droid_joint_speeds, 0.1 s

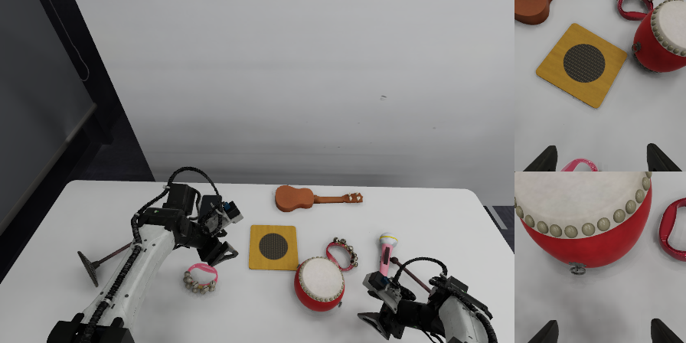R joints -41 69 32 -62 -44 -97, 172 -245 80, 37 60 -71, 80 -59 -8, 70. L joints -4 80 65 -56 37 47, 284 129 183, 22 -62 -76, -86 -49 15, 71. Camera -50 38 840, 67 2 -74, 3 -100 0

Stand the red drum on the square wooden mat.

[0.24, 0.11, -0.31, 0.58, -0.11, 0.23, 0.26, -0.13, 0.24, -0.01, 0.10, 0.17, 0.31, 0.25]
